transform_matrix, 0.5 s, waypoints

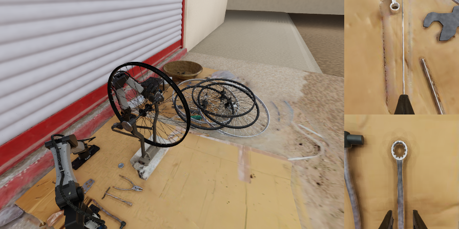R 412 -464 38, 27 1 -96, 0 -100 -1, 26. L 130 536 43, 22 60 -77, 94 -35 0, 1. Camera 837 -520 887, -37 70 -61, 88 47 0
right matrix: 0.964 -0.003 0.267 0.412 -0.005 -1.000 0.009 -0.464 0.267 -0.010 -0.964 0.038; gripper: 0.026
left matrix: 0.269 0.938 0.218 0.130 0.723 -0.346 0.598 0.536 0.636 -0.003 -0.771 0.043; gripper: 0.001

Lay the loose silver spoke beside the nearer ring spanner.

right matrix: 0.963 -0.003 0.271 0.410 -0.006 -1.000 0.010 -0.461 0.270 -0.011 -0.963 0.079
left matrix: 0.285 0.930 0.232 0.042 0.733 -0.367 0.573 0.460 0.618 0.007 -0.786 0.054; gripper: 0.000
